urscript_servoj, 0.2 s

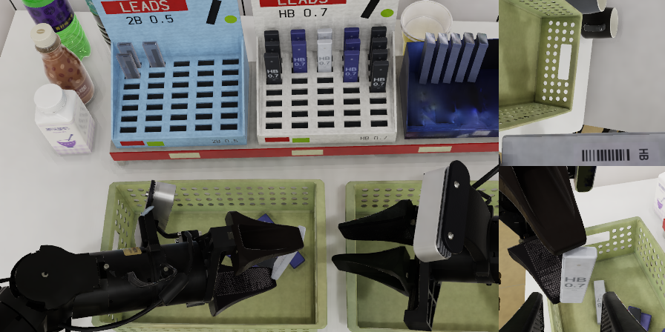R joints 25 72 -58 71 56 -84, 213 -16 287, 9 93 -36, 99 -14 -10, 25. L joints -27 60 -40 -76 44 2, 207 57 248, 30 -88 -35, 13 -33 93, 87. Camera -3 -3 879, 44 14 -89, 10 -99 -10
servoj([0.4353, 1.2587, -1.0038, 1.2397, 0.9812, -1.4729]) # right
rq_move(191) # right
servoj([-0.4684, 1.0405, -0.7016, -1.3224, 0.7696, 0.0343]) # left
rq_move(32) # left

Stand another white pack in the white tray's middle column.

servoj([0.4427, 1.2734, -1.0107, 1.2415, 0.9807, -1.4776]) # right
rq_move(192) # right
servoj([-0.4577, 1.0187, -0.7094, -1.4054, 0.7887, 0.0856]) # left
rq_move(59) # left
